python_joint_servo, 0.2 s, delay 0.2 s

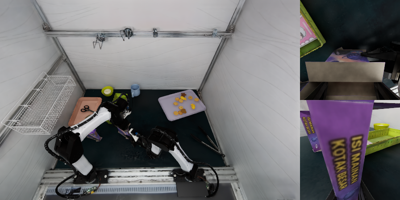R joints 56 132 39 87 0 0, 264 97 46, 54 83 -12, 84 -55 -1, 27. L joints -32 97 80 -66 0 2, 288 133 142, 11 -7 -99, -54 -84 0, 74. Camera -125 -41 927, 63 -2 -78, -2 -100 1
right.servo_j([0.981, 2.312, 0.674, 1.515, -0.008, 0.001])
right.gripper.move(0.027)
left.servo_j([-0.556, 1.690, 1.403, -1.146, -0.002, 0.039])
left.gripper.move(0.074)

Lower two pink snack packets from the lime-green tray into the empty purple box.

right.servo_j([0.977, 2.312, 0.673, 1.519, -0.013, -0.004])
right.gripper.move(0.021)
left.servo_j([-0.555, 1.695, 1.510, -1.281, -0.003, 0.050])
left.gripper.move(0.070)
